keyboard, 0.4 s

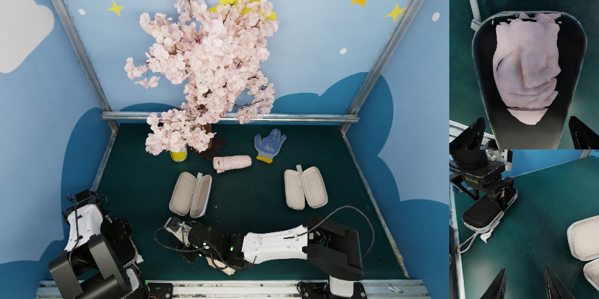R -133 788 272, -77 51 37, 43 0 90, 43. L -342 847 269, 2 100 -2, 81 0 58, 90. Camera 891, 2 78 63, 100 -3 0

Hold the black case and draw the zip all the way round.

L> f11
